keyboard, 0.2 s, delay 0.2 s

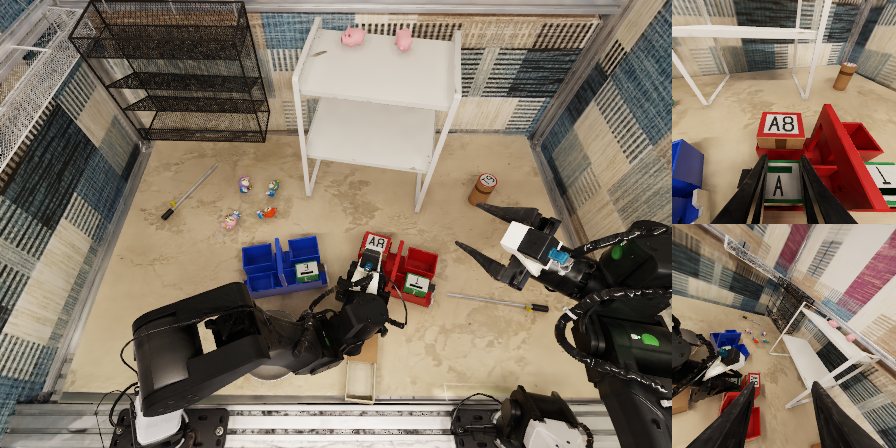R 196 427 251, -79 10 60, 48 -50 72, 59. L 69 665 298, 31 29 91, 95 -2 -32, 30. Camera 744, -1 86 52, 100 1 0

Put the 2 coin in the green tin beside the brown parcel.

L> a3 r11 s6 x1
